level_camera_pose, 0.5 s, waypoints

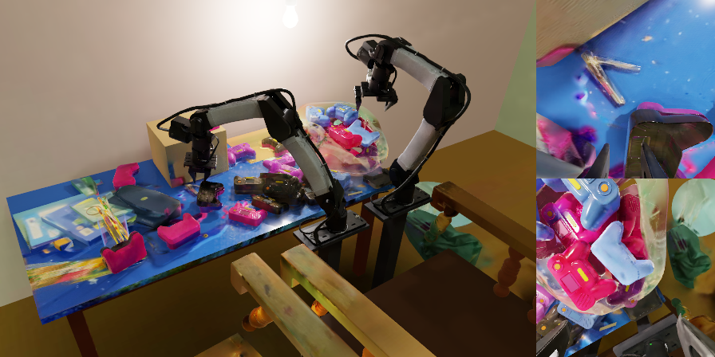R 356 608 1370, 0 93 37, 100 0 0, 91. L -228 789 1193, -13 98 15, 99 13 4, 25. Camera 864, 0 55 84, 100 0 0
R589652592500593537600500500091 L443697548487598515599513504025

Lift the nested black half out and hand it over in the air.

R589652593500593537600500500092 L443703547490599510599510505025
